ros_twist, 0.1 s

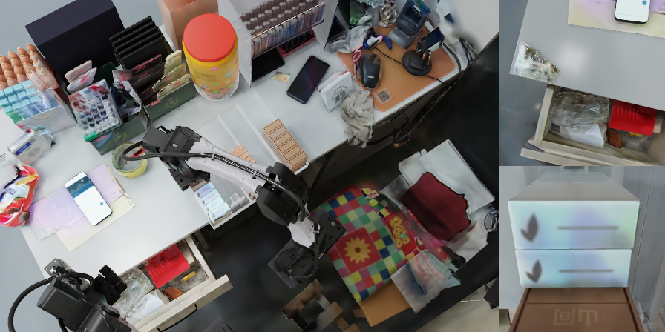R 337 -108 130, -4 -3 -100, -19 -98 3, 54. L 276 245 298, 47 -2 -88, -1 -100 1, 92. Camera 3 46 1442, 19 -20 -96, -72 -70 1

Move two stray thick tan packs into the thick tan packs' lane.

right_twist: {linear: {x: -0.012, y: 0.001, z: -0.001}, angular: {x: 0.04, y: 0.04, z: -0.03}}
right_gripper: {position: 0.014}
left_twist: {linear: {x: 0.000, y: 0.000, z: 0.000}, angular: {x: 0.00, y: 0.00, z: 0.00}}
left_gripper: {position: 0.092}
